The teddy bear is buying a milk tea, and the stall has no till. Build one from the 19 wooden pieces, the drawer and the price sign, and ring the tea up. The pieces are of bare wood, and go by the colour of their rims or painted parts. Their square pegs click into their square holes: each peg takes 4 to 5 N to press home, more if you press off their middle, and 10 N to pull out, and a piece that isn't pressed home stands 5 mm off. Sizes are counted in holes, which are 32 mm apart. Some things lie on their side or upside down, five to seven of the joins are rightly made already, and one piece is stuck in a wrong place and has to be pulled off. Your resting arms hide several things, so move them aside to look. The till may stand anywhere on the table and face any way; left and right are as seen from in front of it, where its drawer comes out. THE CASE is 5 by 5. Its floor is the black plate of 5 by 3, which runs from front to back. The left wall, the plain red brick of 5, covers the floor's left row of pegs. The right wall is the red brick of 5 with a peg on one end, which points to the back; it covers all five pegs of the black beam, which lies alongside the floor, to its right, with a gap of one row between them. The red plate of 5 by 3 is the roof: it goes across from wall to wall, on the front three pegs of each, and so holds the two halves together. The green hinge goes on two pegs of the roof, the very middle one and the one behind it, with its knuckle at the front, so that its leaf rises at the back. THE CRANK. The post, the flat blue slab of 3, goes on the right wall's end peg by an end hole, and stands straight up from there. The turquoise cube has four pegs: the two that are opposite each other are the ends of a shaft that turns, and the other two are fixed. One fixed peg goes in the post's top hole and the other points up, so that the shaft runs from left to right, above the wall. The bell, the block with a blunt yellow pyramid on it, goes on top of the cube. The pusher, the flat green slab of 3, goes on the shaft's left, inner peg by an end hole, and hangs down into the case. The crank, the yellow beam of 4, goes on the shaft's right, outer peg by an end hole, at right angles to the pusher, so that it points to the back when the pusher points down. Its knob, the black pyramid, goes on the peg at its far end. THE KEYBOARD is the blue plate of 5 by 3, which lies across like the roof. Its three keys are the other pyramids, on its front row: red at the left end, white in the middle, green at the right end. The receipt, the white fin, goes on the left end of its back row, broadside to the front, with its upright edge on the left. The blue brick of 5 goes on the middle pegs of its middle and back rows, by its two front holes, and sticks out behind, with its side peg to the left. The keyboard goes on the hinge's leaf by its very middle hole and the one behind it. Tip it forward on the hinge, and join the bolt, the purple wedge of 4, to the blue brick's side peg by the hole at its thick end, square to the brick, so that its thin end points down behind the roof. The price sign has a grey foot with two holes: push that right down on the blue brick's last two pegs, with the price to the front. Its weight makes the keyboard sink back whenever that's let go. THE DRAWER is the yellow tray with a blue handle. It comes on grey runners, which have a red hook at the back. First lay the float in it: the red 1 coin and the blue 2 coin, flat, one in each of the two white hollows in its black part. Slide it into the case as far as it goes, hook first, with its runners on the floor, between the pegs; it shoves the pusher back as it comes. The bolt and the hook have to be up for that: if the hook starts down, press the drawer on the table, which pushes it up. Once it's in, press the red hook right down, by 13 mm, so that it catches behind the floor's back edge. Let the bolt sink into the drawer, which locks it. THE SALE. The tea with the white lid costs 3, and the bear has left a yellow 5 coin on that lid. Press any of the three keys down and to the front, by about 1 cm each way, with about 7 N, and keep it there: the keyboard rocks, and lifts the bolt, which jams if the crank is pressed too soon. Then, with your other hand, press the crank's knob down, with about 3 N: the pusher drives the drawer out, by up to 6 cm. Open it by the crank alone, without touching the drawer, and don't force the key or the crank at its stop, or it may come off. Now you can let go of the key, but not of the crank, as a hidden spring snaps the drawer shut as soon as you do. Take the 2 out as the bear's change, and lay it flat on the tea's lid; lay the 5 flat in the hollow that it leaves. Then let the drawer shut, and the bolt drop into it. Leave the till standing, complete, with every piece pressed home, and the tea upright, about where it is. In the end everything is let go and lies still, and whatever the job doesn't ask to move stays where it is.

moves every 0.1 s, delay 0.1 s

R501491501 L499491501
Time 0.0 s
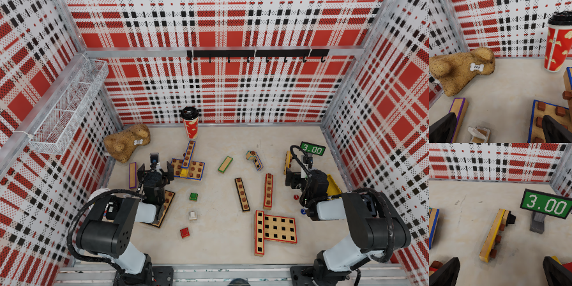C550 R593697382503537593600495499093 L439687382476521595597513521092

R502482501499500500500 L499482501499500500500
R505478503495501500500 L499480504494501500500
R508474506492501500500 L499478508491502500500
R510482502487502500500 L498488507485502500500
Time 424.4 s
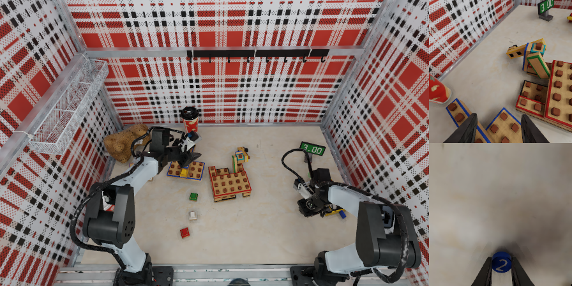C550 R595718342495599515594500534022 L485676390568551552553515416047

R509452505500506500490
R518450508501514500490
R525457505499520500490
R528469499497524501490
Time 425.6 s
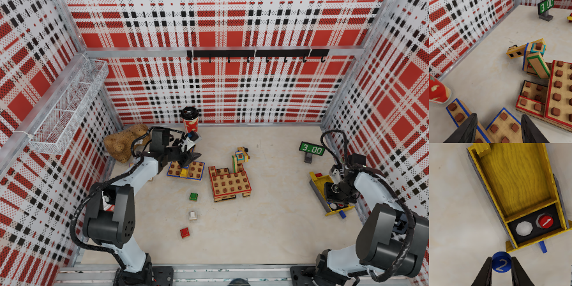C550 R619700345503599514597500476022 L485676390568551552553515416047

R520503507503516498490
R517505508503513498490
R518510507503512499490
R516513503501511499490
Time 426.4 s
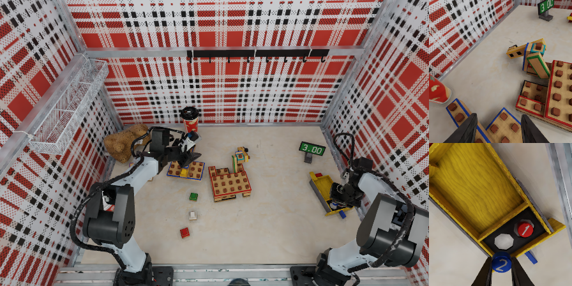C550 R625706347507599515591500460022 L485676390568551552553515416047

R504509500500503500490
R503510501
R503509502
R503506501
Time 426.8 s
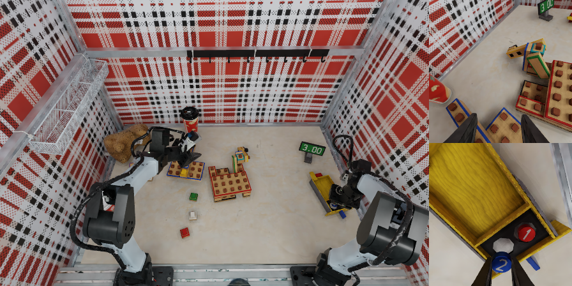C550 R626708347507599515591500459022 L485676390568551552553515416047

R503502501
R503500502
R503500501
R503500500
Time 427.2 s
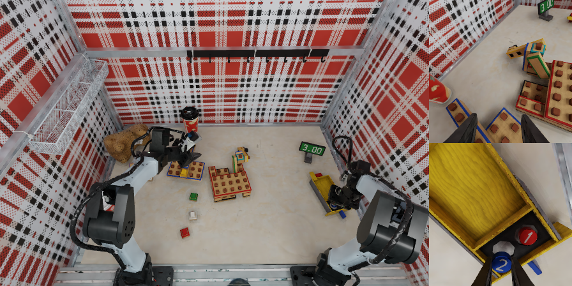C550 R626709347507599515591500459022 L485676390568551552553515416047

R502500500
R502500500
R502500500
R502500500
R502500500
R502500500
R502500500
R502500500
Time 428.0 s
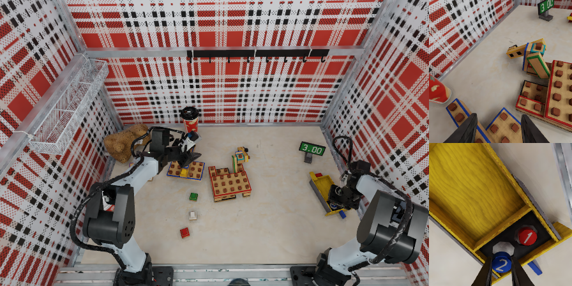C550 R626710347507599515591500458022 L485676390568551552553515416047

R502499501
hold
R501499501
R501498501
R501498501
R501498501
R501498501
R501498501
R501498502
R500498502
R500498502
R500498502
R500499502
R501500502
R501502502
R501504502
R501505502
R501505501
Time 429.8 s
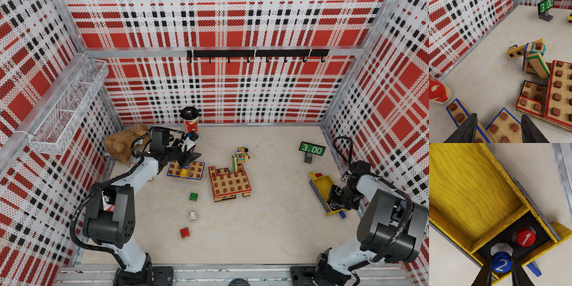C550 R626710347507599515590500457022 L485676390568551552553515416047

R501505500
R500505500
R500505499
R499505498
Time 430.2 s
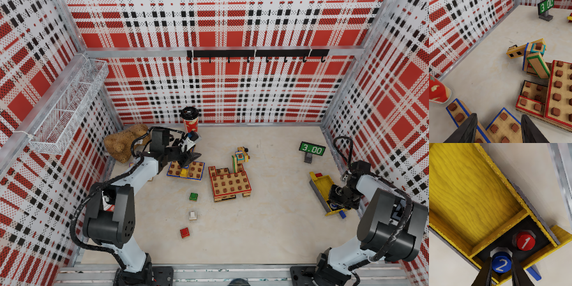C550 R627711348508598515590500457022 L485676390568551552553515416047

R499504498
R499504498
R498504497
R498504497
R498504497
R498504497
R498504497
R499503498
R499502499
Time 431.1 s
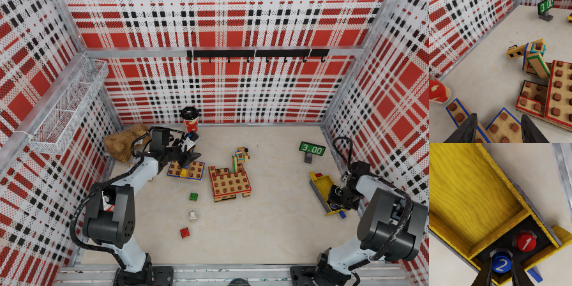C550 R627711347508599515590500457022 L485676390568551552553515416047

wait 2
R500502499
R500502499
R500503499
R500504500
R500504500
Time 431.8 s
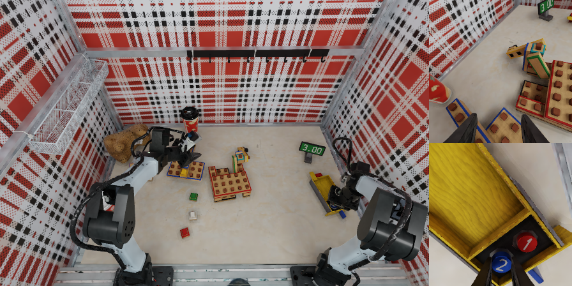C550 R627712347508599515590500457022 L485676390568551552553515416047

R500504500
R500503500
hold
hold
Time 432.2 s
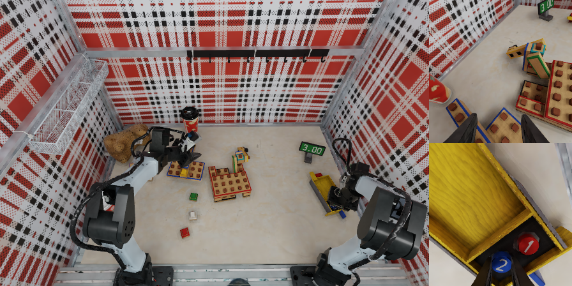C550 R627713347508599515590500457022 L485676390568551552553515416047

hold
R500501500500500500514
R500501500500500500507
hold
R501501499
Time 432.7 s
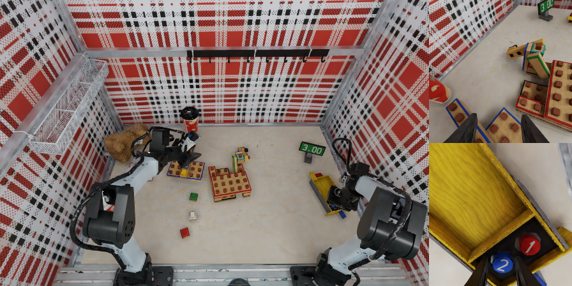C550 R626713347507599515590500457030 L485676390568551552553515416047

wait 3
R500491498
R499480497
R500468493497496499500
R501455490496492499500
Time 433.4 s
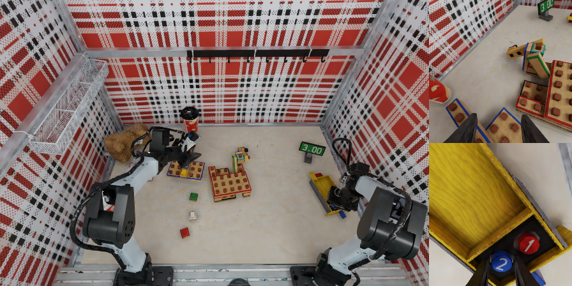C550 R626712346507599514590500457029 L485676390568551552553515416047

R505457490494485498500
R505467486490480498500
R504482481486477499500
R503490480484475500500
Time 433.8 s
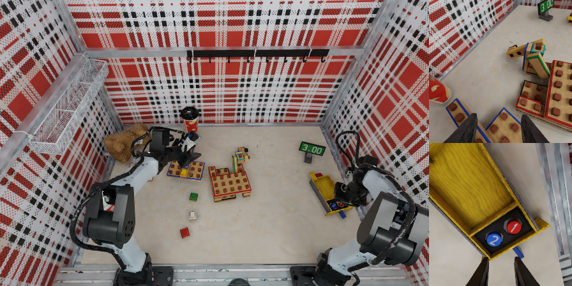C550 R629702345508599510595496468029 L485676390568551552553515416047

R505495481484474501500
R506496483484473502500
R506495485485472503500
R506495486486472503500
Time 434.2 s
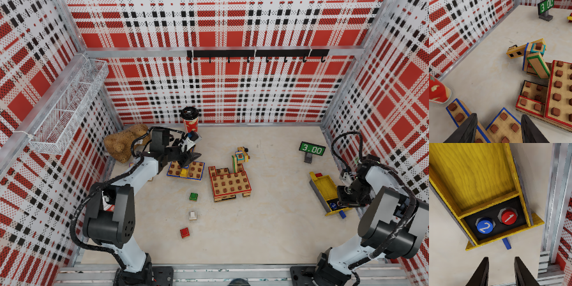C550 R631702341507600498599493492029 L485676390568551552553515416047

R505501486487473504500
R505505486488476505500
R503504489490481504500
R502503493493487503500
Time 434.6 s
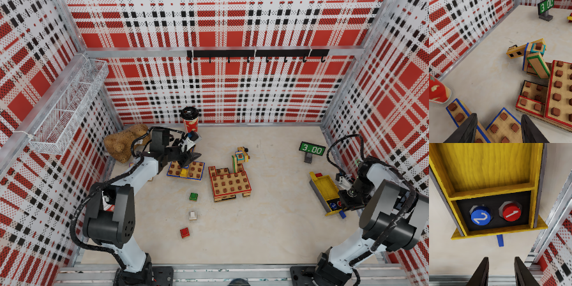C550 R634706337506599486598497518029 L485676390568551552553515416047

R500501496496492502500
R499502498498495502500
R499504498499497502500
R499505498499497501500
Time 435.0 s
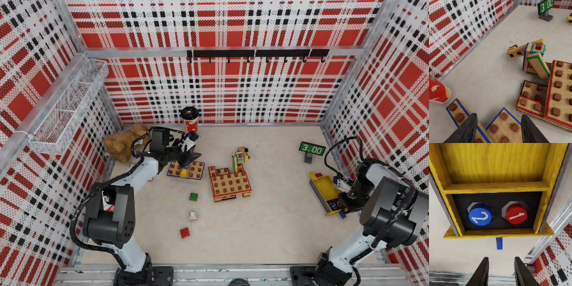C550 R634707337506599484597498523029 L485676390568551552553515416047

R497507497499498502500
R497506496498498502500
R497503497
R497500497
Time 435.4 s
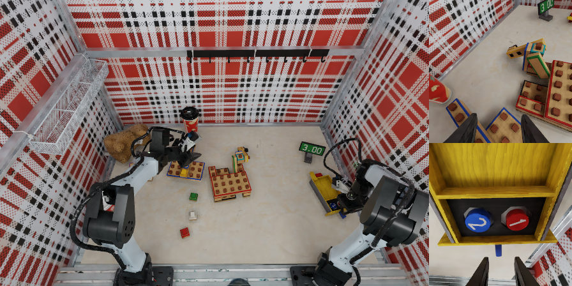C550 R634709337506599484597498524029 L485676390568551552553515416047

R497499497
R497498496
R497498496
R497498496
R496498496
R497498496
R497498496
R497498496
R497498496
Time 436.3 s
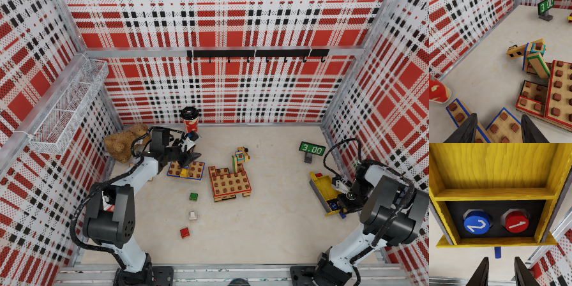C550 R634710337506599484597498525029 L485676390568551552553515416047

R497498496
R497498496
R497499497
R498499499
hold
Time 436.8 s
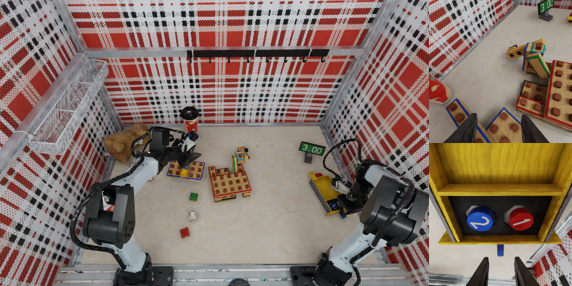C550 R634710336505598483597499525029 L485676390568551552553515416047

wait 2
R500504501
R500509501
R500509500
R500511501
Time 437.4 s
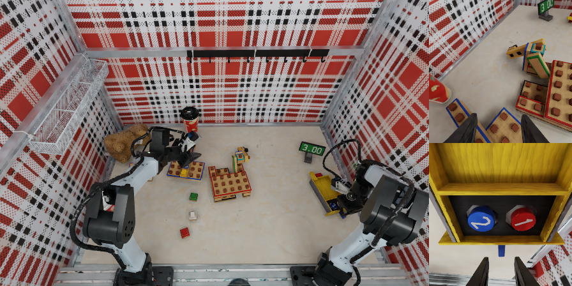C550 R634710336505598482597500525029 L485676390568551552553515416047

R501511501
R501511502
R501512502
R502511502
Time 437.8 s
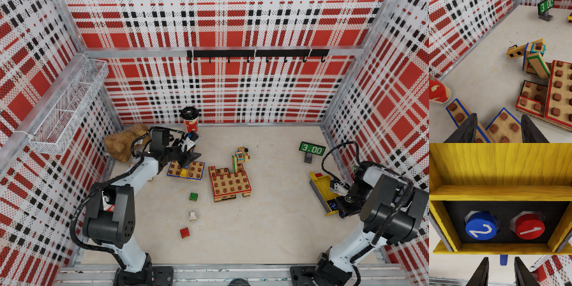C550 R633713335504598481597501525029 L485676390568551552553515416047

R502510503
R502509502
R502507502
R501505502
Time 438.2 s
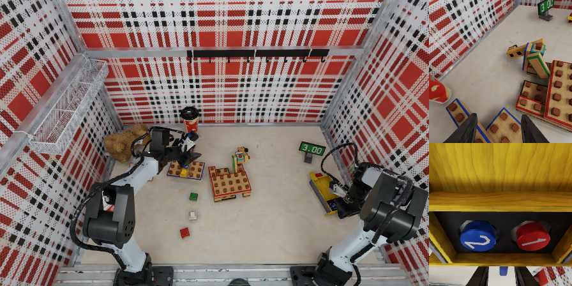C550 R633715335505598481597500525029 L485676390568551552553515416047

R501504502
R501503502
R501503501
R501503501
R501503501
R501503501
R501503501
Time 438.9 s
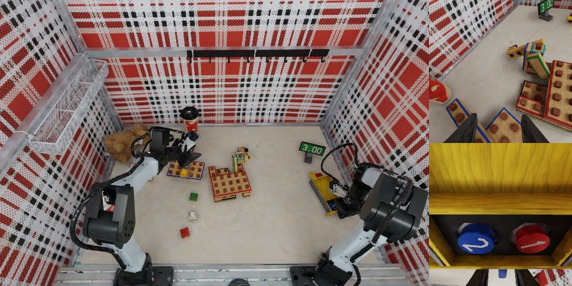C550 R634715335505598482597500525029 L485676390568551552553515416047

R500503501
R500502501
hold
hold
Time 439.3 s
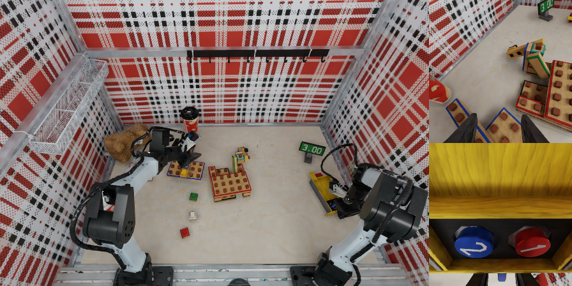C550 R634716336505598482597500525029 L485676390568551552553515416047

hold
R500500500500501500472
R500500500500501500472
R500500500500501500489
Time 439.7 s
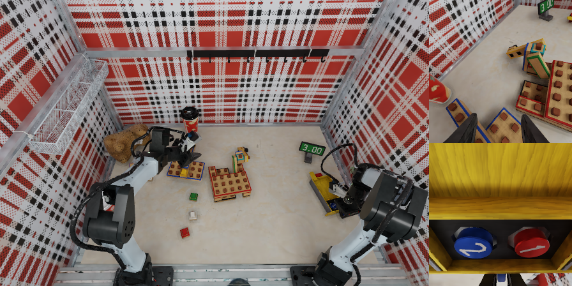C550 R634716336505598482597500525008 L485676390568551552553515416047

R500500500500501500493
R500500500500501500493
R500500500500501500493
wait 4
R500491500
R500481501
R493465500
R487451501501499499493
